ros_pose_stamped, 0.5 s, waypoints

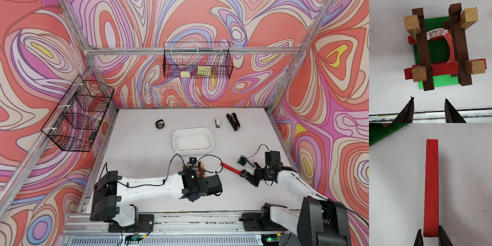R 215 -243 54, 33 52 -79, 84 -54 0, 15. L 131 28 147, 44 -4 -90, -5 -100 2, 33. Camera -121 64 885, 64 0 -77, -1 -100 0
right_pose: {position: {x: 0.2151, y: -0.2428, z: 0.0537}, orientation: {x: -0.828, y: -0.456, z: -0.287, w: 0.158}}
right_gripper: {position: 0.0153}
left_pose: {position: {x: 0.1314, y: 0.0280, z: 0.1469}, orientation: {x: 0.974, y: -0.023, z: 0.226, w: 0.014}}
left_gripper: {position: 0.0333}

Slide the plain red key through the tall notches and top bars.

right_pose: {position: {x: 0.2259, y: -0.2144, z: 0.0720}, orientation: {x: -0.743, y: -0.583, z: -0.256, w: 0.206}}
right_gripper: {position: 0.0000}
left_pose: {position: {x: 0.1439, y: 0.0480, z: 0.1753}, orientation: {x: 0.932, y: -0.226, z: 0.265, w: 0.100}}
left_gripper: {position: 0.0341}
